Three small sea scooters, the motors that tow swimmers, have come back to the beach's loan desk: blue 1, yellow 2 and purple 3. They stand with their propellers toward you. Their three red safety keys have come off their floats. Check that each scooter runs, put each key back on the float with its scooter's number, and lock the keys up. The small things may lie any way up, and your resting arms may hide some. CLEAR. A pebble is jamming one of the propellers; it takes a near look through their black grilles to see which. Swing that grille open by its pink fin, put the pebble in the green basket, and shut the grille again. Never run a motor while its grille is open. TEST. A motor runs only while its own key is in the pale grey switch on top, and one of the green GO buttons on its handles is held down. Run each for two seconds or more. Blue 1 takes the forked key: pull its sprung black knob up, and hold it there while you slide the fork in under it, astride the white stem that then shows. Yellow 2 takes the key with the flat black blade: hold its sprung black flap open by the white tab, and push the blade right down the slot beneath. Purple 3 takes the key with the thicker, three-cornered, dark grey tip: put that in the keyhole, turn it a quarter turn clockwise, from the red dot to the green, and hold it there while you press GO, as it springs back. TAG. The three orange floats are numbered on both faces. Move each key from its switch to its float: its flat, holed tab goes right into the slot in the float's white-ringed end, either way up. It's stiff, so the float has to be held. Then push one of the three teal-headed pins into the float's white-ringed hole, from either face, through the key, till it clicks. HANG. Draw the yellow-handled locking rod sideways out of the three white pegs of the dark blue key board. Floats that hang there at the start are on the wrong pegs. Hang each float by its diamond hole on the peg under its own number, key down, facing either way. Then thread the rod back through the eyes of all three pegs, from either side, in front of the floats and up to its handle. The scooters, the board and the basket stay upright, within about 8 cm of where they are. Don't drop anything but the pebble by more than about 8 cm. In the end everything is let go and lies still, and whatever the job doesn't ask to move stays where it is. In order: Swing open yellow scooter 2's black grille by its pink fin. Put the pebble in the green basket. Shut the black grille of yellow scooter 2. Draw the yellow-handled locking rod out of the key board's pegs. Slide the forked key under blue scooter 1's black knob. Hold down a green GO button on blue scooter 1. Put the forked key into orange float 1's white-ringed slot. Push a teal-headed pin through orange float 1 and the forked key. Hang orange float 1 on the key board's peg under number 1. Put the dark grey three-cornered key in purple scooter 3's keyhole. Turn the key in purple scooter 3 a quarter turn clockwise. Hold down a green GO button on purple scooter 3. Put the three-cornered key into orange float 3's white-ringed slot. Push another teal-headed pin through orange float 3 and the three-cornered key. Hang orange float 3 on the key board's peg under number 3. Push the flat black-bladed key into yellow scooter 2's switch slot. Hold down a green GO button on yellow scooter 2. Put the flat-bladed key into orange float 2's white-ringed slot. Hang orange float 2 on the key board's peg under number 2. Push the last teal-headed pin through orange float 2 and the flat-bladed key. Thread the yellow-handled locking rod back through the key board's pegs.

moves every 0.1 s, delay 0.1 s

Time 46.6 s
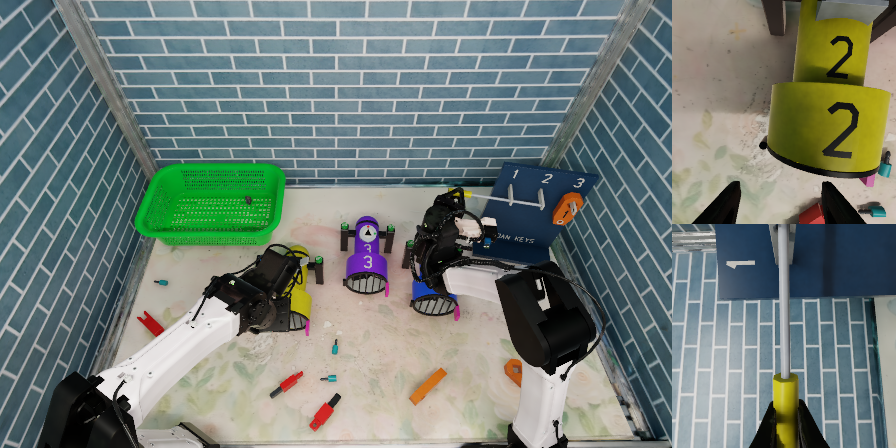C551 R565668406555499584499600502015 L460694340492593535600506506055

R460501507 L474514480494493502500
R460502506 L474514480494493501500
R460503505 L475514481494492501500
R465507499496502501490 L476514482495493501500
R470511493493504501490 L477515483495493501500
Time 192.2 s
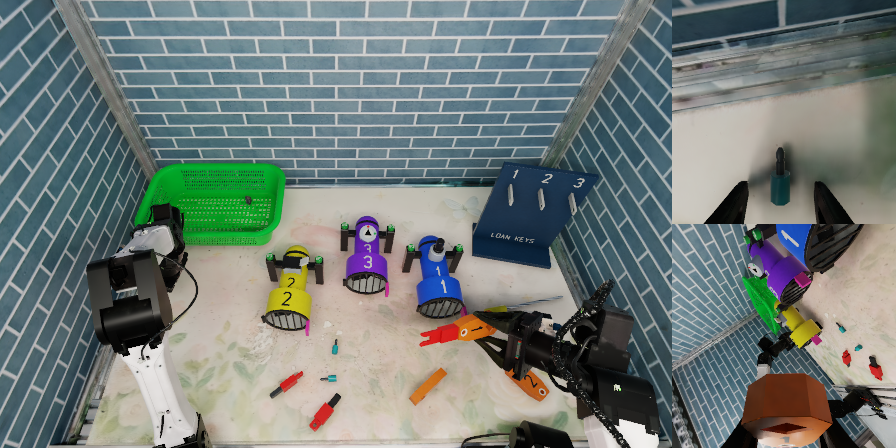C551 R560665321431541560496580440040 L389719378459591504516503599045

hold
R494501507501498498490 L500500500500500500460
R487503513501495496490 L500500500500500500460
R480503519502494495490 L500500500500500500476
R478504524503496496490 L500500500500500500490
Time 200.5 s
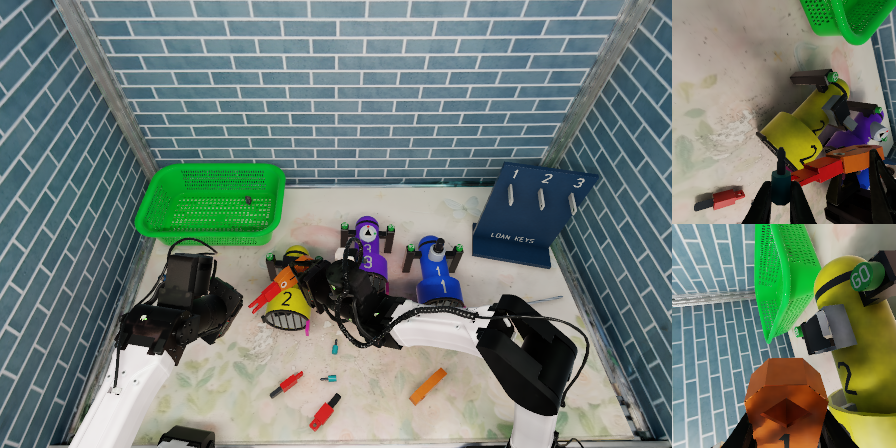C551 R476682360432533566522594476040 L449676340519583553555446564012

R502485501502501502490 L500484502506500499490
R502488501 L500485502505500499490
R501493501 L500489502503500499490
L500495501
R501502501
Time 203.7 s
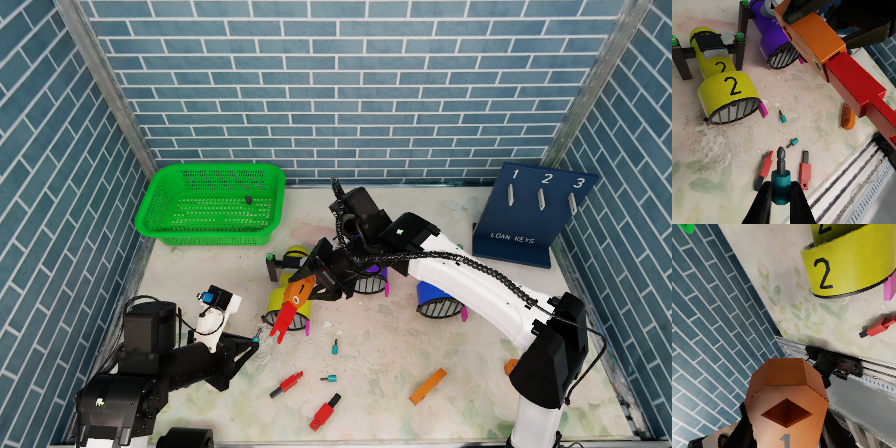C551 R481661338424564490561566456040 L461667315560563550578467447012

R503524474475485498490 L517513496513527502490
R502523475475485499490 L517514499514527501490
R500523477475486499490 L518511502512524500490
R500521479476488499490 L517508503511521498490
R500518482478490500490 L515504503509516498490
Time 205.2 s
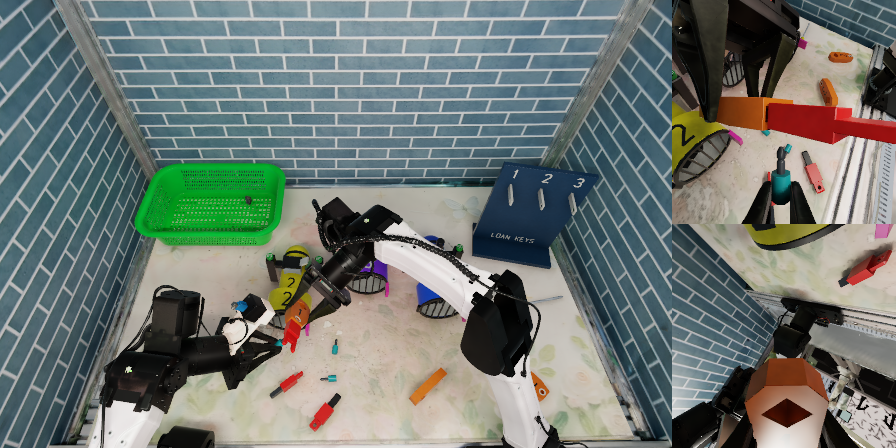C551 R480670330430551450572549451040 L470671316576556534550484415012

R501509494491499498490 L502502502
R502510495492499497490 L501503501
R502508497495500498490 L501503500
R502502498 L500503499
R501498499
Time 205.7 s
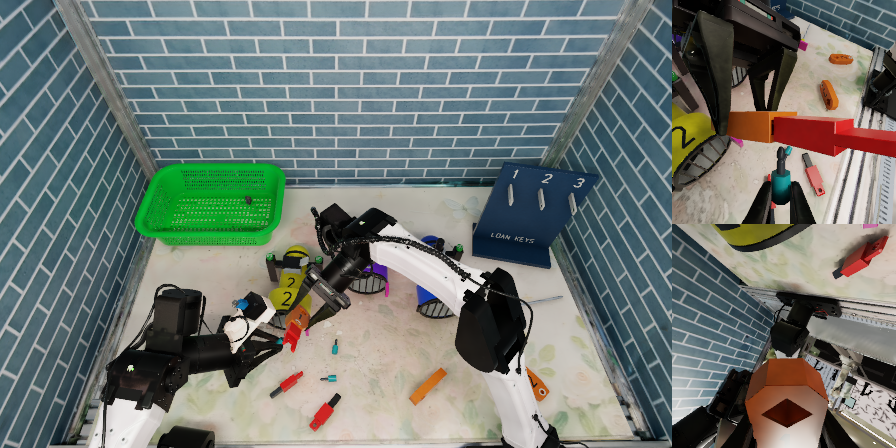C551 R480673329432547445573544447040 L471671317576555534550484415012

R500497500
R500496500
R500496500
R500496500
R500495500
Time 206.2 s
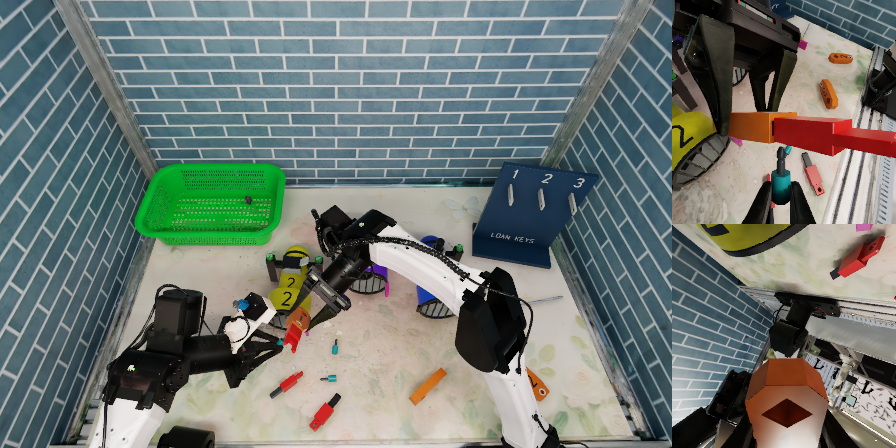C551 R480674329432547444573543447040 L471672317576556534550483415012

R500495500
R501495500
R501495499
R501496500
R500498500
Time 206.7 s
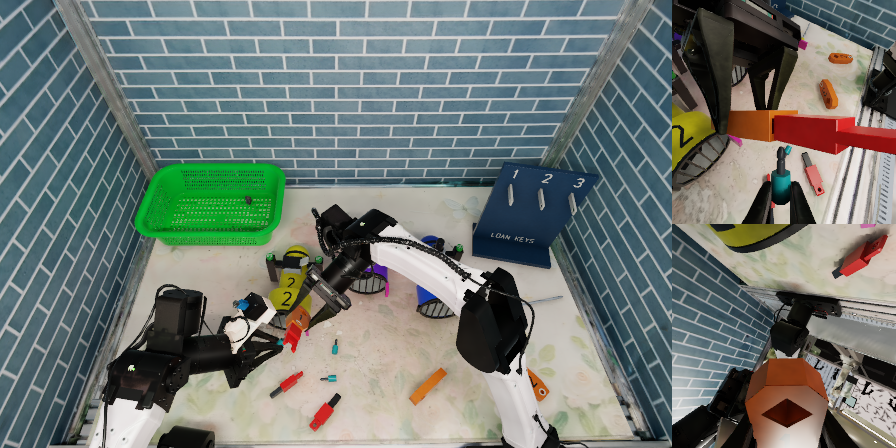C551 R480672329431547445572544447040 L471672317576556534550483415012

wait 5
L501499501
L502497503499501500490
L502497503
L502497503
L501495502
L501494502
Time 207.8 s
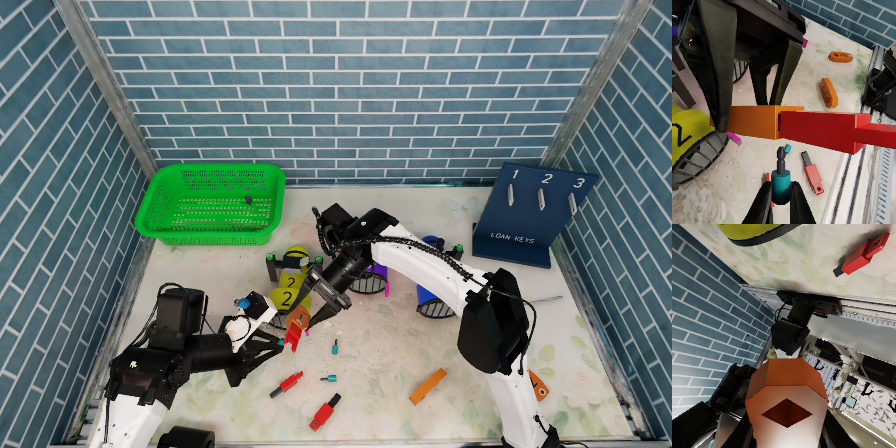C551 R481672329431547445572545447040 L471673317576556533550482415012

L501494502
L501494502
L501494502
L501495501
L501498500
hold
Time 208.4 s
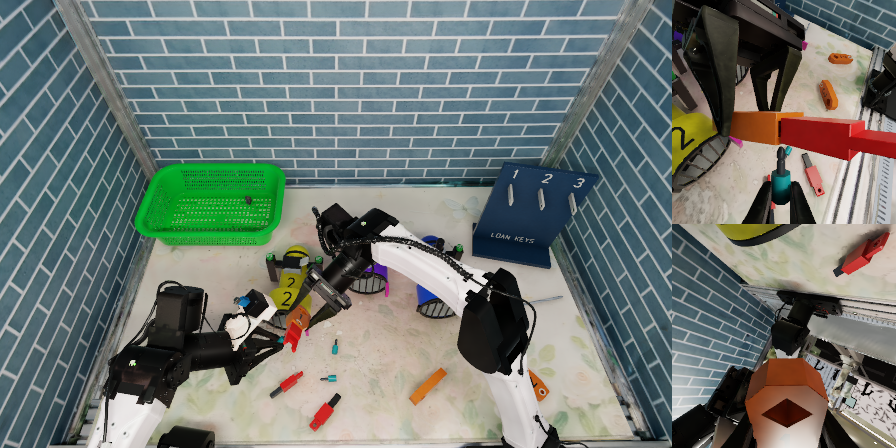C551 R481672329431547445572545447040 L471671318576556533550483415012

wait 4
R501502498
R502502497499499499490
R502502497
R502502498
R501502499
hold
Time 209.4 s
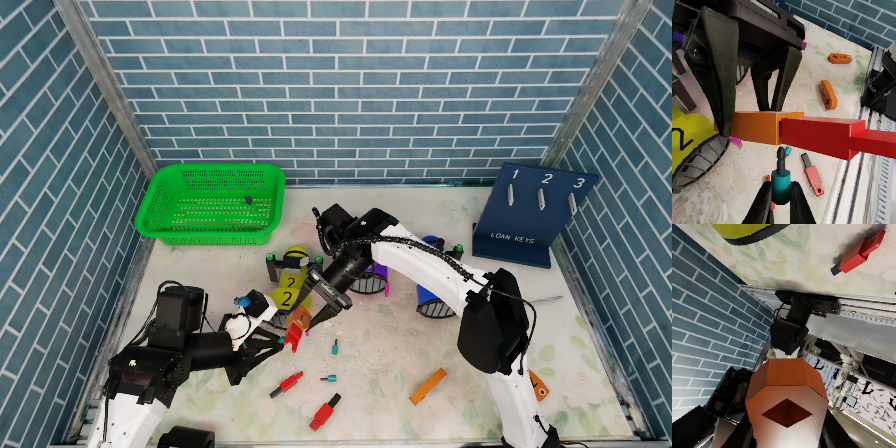C551 R481672328431547445573543447040 L471671317576556533550483415012

hold
hold
L502498501499501500490
L504497501499503500490
L504496502499503500490
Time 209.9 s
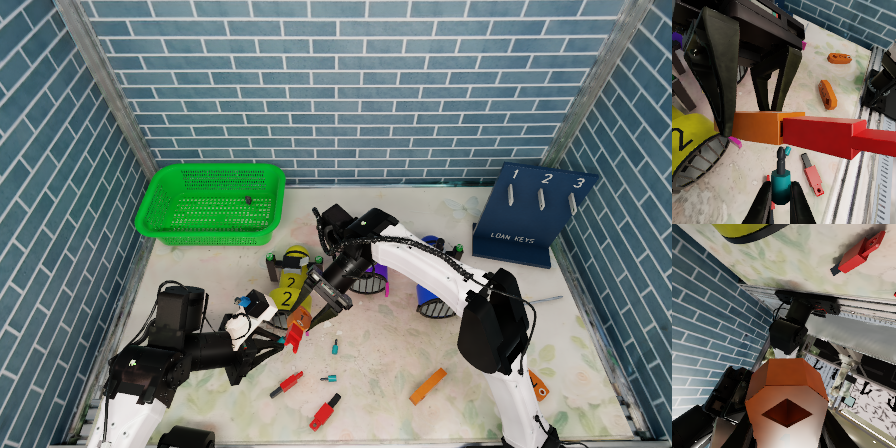C551 R481672328432547445573544448040 L472671318576556532549482415012

L504497502
L503497501
L503496501500502500490
L502496502
L502497502
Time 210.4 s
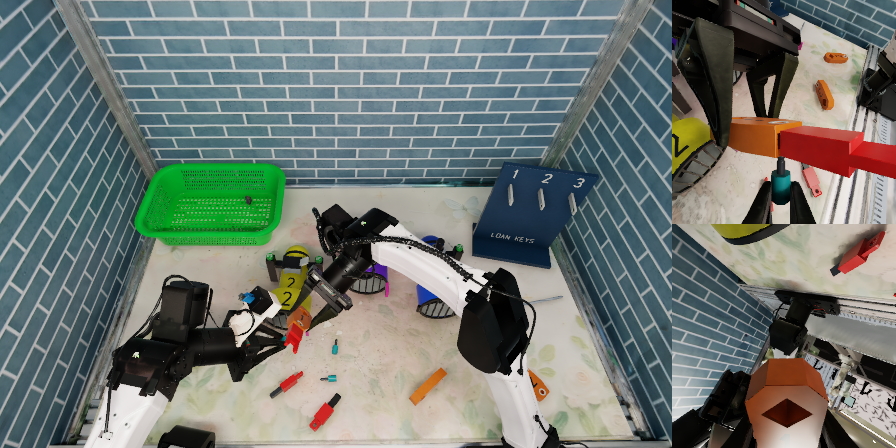C551 R481672328432547444573544448040 L473670318577557530547481414012

hold
hold
hold
hold
hold
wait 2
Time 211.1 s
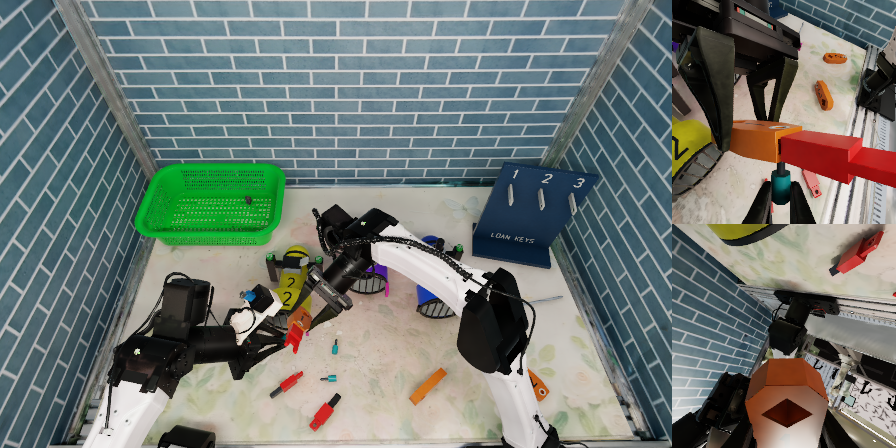C551 R481672328432547444573543447040 L473670318577557530547481414012

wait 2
R498502498 L502496502502500499490
R497504496501499499490 L504492504504499498490
R497507496 L508487507506498497490
R498509496501499498490 L511483510507498497490
R498509496 L510485510506498497490
R498508496 L508486510505499497490
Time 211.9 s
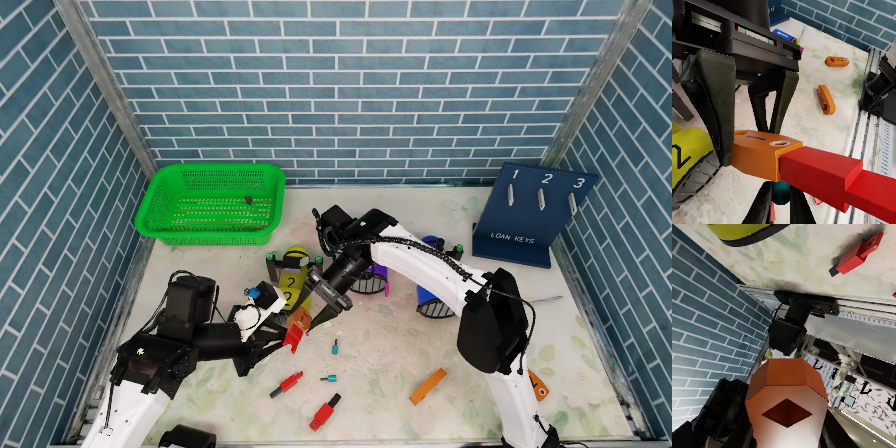C551 R481673328432548444573543448040 L475669320576556531548483414012

R497510495500499497490 L508481510507501495490
R496512493500498497490 L510475510511503493490
R495514492501497496490 L511469511514504492490
R494516491501497496490 L512465512517504491490
R494516491501497496490 L512465512517504491490
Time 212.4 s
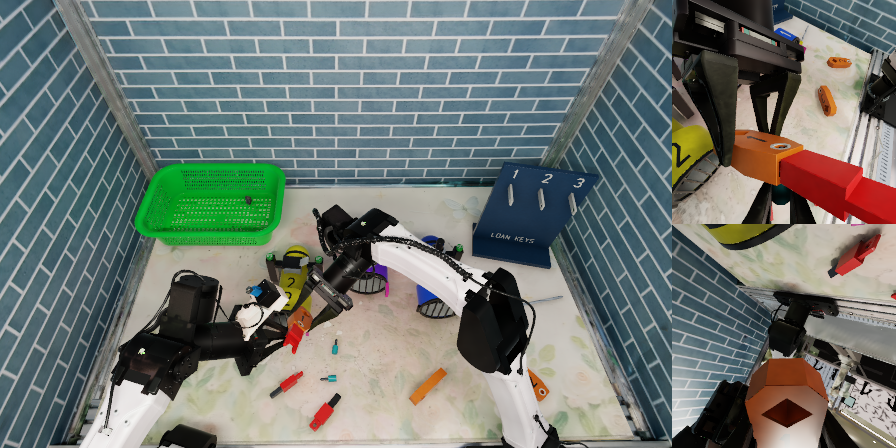C551 R481673328432548444573543448040 L476669320576557532550482415012

R494516492501497496490 L512465512517504491490
R496512494501498497490 L509473511514503493490
R496509497501499498490 L507478510511503495490
R497507498500500499490 L505482509509502496490
R497507498 L505482509509502496490
R498505499 L504484507508501496490
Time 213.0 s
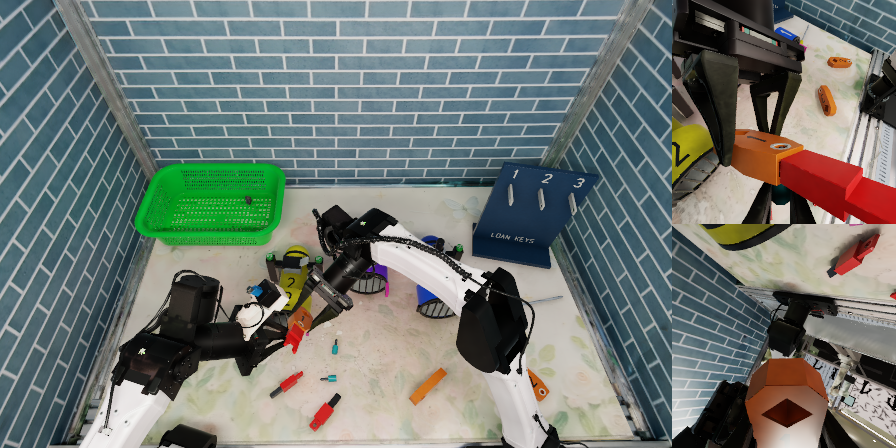C551 R481673328432548444574543448040 L476669320575557532550481416012

R499504499 L503488506507501497490
R499503500500500499490 L502490505505500498490
R499502501 L501494505504500498490
R499500501500501500490 L500496504503500499490
R500499502 L500498503502500499490
L500497503
L500497503
L500497503
L500497502
L500497502
L501497502
L501497502
L501498502
L501498501
L501498501
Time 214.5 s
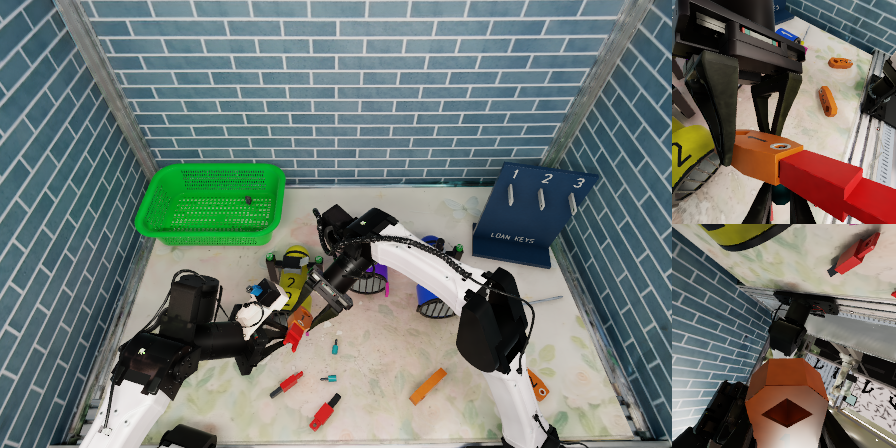C551 R481673329432547444573542447040 L476669320575557533550482416012

hold
hold
hold
L501499499500500500535
L501499500500500500535
L501500500500500500526
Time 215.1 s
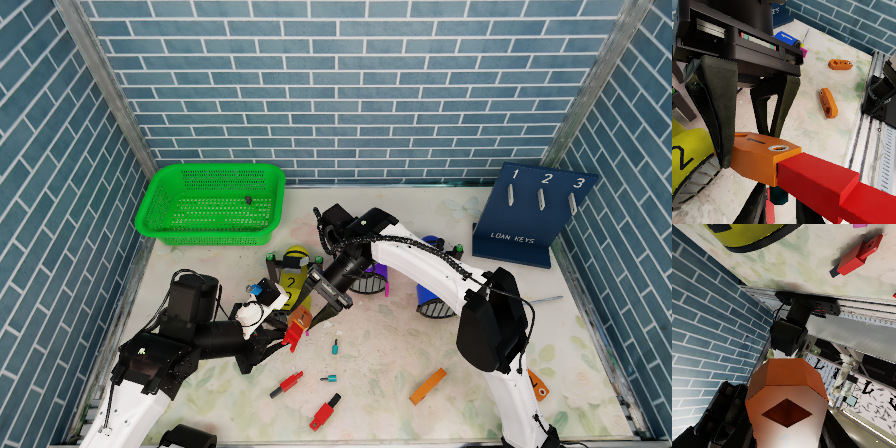C551 R481673329431547445573543447040 L476668321576556533550483415032

R501500497 L498503500
R501500497 L498503500
R501500497 L498503500
R501500497 L498503500
R501500497 L498503500
R501500497 L494500498
R501500497 L491498497
R506501503504501499490 L488495494
R510501509509502499490 L487494492
R520499519517504498490 L488495488497502501500
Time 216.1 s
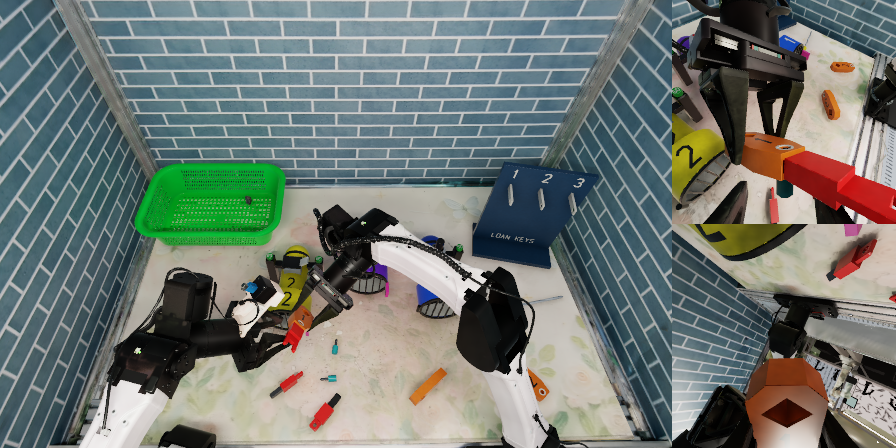C551 R482675329433550445574540447040 L473666322575555536552484416046

R527492529525505499490 L489496486496503501500
R533488537529506499490 L491499486495503502500
R536488542531507498490 L492502487495502504500
R526492533524505498490 L495505488494502503500
R526495531523505497490 L496509489493502504500
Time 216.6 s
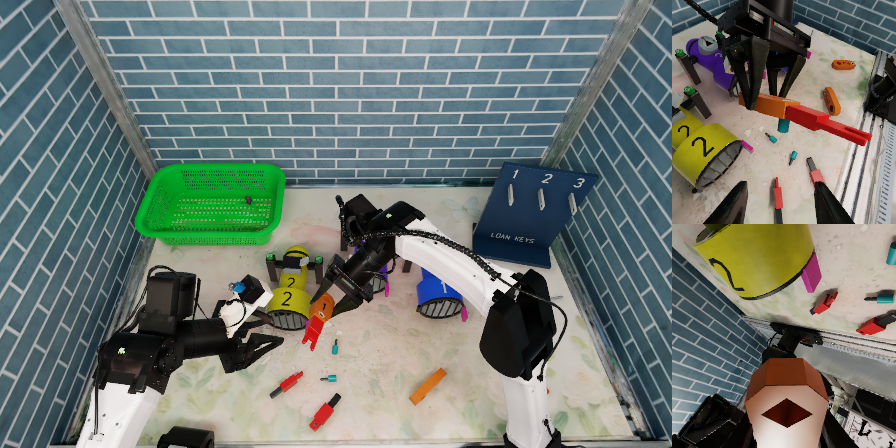C551 R493674336434565463574548452040 L470664320574557536551486415046

R528496533524505496490 L497512491492501505500
R525495529521504497490 L498511492493501505500
R528491534524504497490 L497512493493500507500
R531490537526505496490 L497515494493500509500
R527492532522504496490 L497514494493500508500
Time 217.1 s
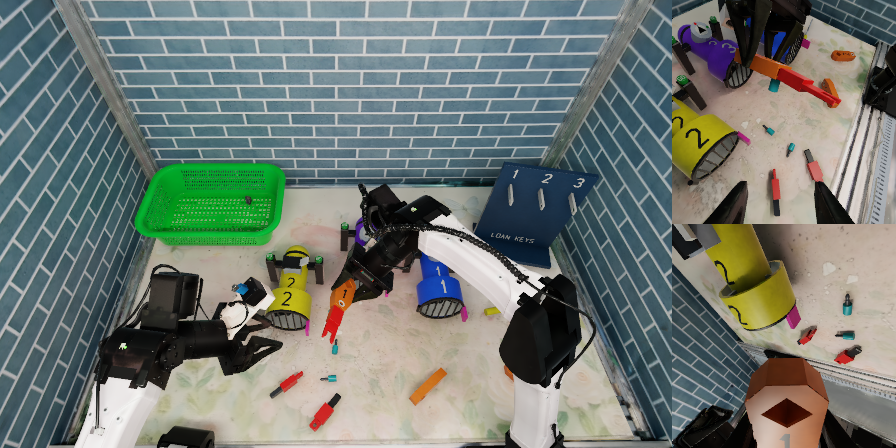C551 R503675344438576480575551459040 L470666319572561532551485415046

R528490535524504496490 L497517495492499509500
R529489538526504495490 L497518496492499510500
R525490533523504496490 L497516495492499509500
R528488537525504495490 L496517496492498510500
R529487541527504495490 L495518496492497510500
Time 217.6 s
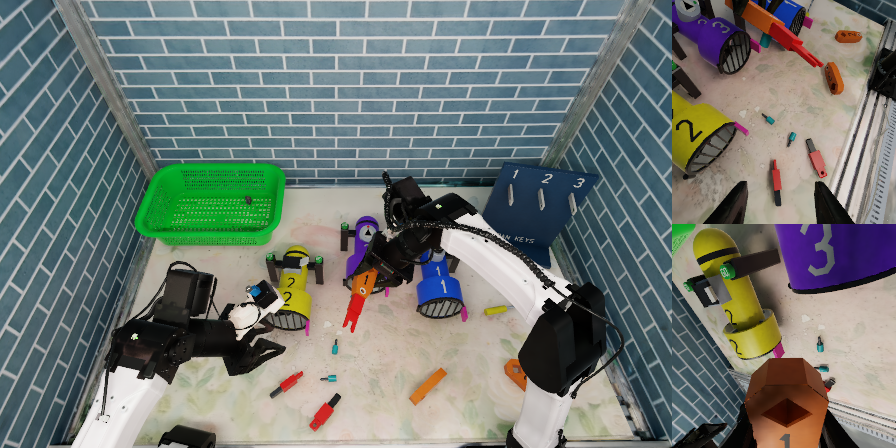C551 R514675352445583500578552467040 L470670319567568528550486415046

R524487536523504496490 L496515495493498509500
R526485540525504495490 L495517496492497510500
R527483543528504494490 L495519496492497511500
R522484537524503495490 L495517496492497510500
R524481541527504495490 L495518496492497510500
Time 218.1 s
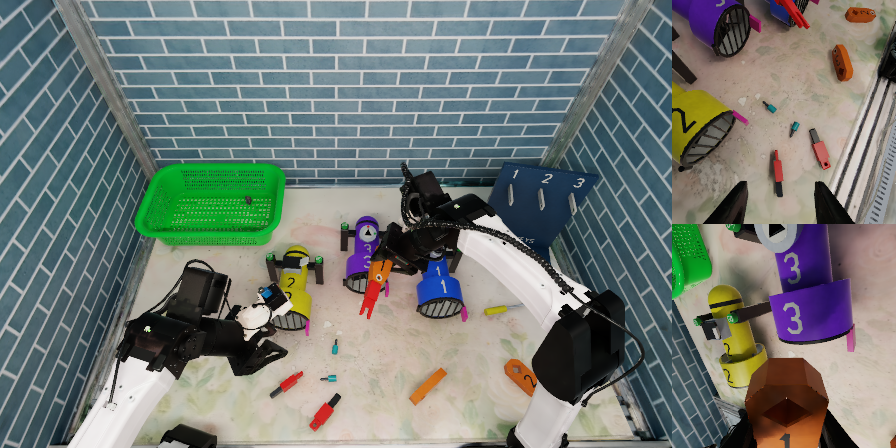C551 R523675361452586520582551475040 L471675319561576525552486415046

R526479545529505494490 L495519496492497511500
R521480538525504495490 L495515495493498509500
R523476542527505495490 L495517495493497510500
R524473546530505494490 L494519496493497512500
R528471550534506493490 L495522495492498513500
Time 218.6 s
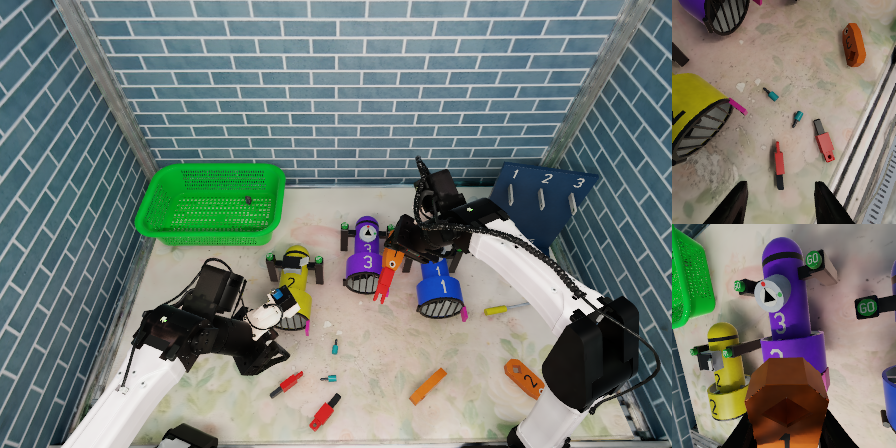C551 R531674370461583539586549483040 L471680319553582521553487416046

R531467554536507492490 L495523496492497514500
R532463554537507492490 L494523496492496514500
R532459554538507491490 L494522496493496514500
R533457551539508491490 L493523497493496515500
R534455548539509491490 L493523497493497515500
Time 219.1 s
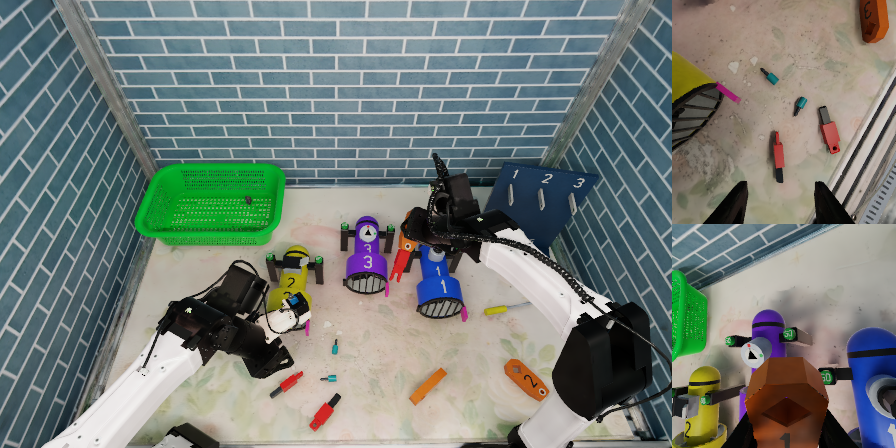C551 R542674383473572563591541492040 L472686318542590514555488417046

R537454544539510491490 L493523497493497515500
R540451542540511491490 L493522497494497515500
R546452536540512490490 L493521496495497515500
R550451531539512489490 L493520496495496515500
R553454522537512489490 L493519496495496514500
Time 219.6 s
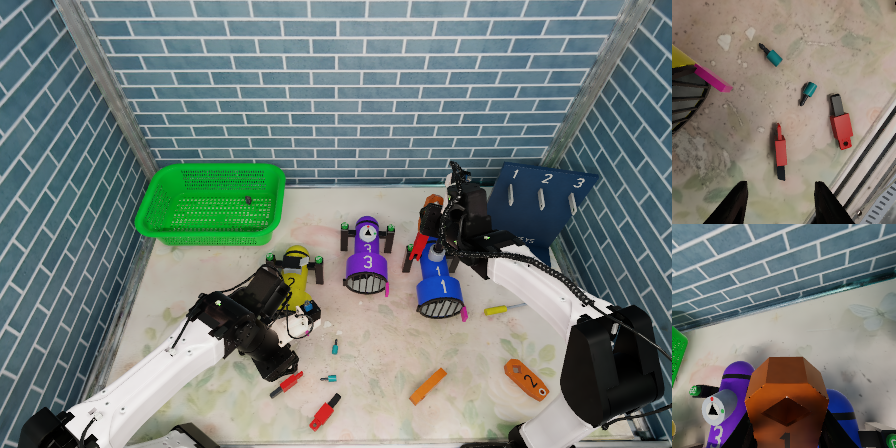C551 R554674393488553584596529496040 L473694318528596509556491418046

R554455516535512489490 L492518497495496514500
R550457511531512489490 L492515497496497512500
R559468505525515487490 L492513497496497512500
R563482499520516486490 L493512496497497511500
R557487493518514487490 L493512496496497511500
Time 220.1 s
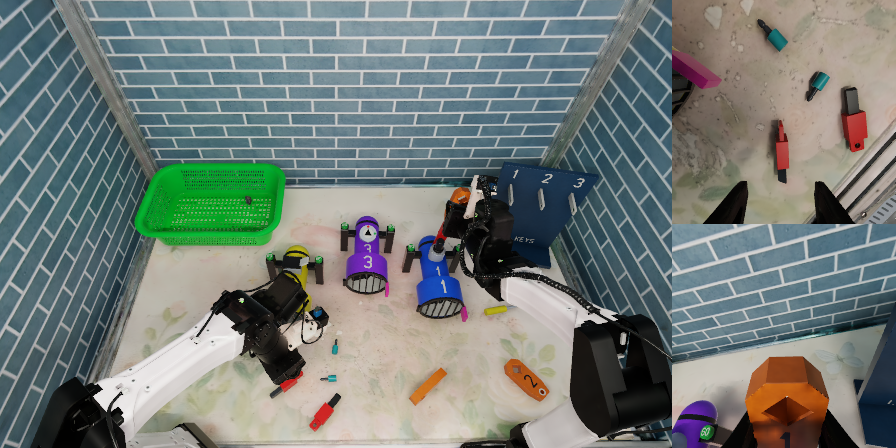C551 R570671395501530595598520493040 L474700317517598505558494419046

R541484495515510490490 L492509496497498510500
R543484493513511489490 L491510496497498510500
R554491490510514487490 L492510496497498510500
R562496487508516485490 L492510495496498511500
R565499488506519484490 L492509495496498510500
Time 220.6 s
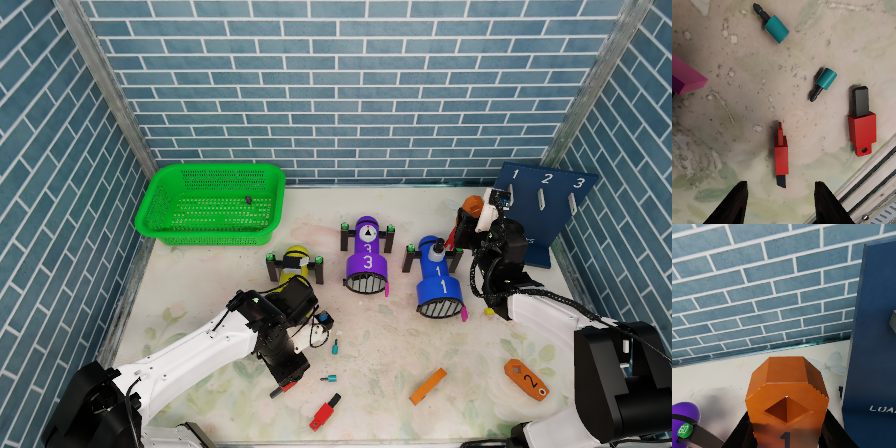C551 R574672391499519598598519498040 L474703317510599503559496419046

R571502491504522482490 L492510495497498511500
R574506493501524481490 L491510495497498511500
R572506495500525481490 L491508495497498510500
R574509495498527481490 L490507496497498510500
R573509496498528480490 L490504496498498508500
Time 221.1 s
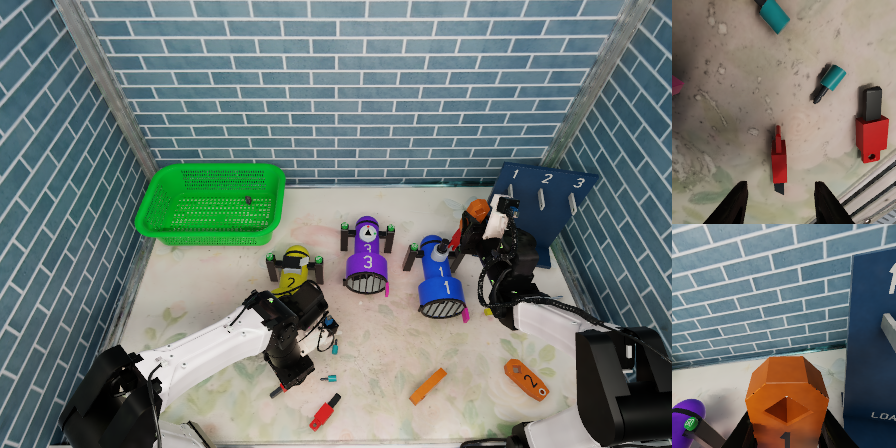C551 R576672389494512599598520504040 L475707317504600500559498419046

R572509496497528480490 L490503496498499507500
R575511496497529480490 L490504495497499508500
R575511496497529480490 L489503494497499508500
R574511496497529480490 L489503494497499508500
R574511497496529480490 L489502494498499507500
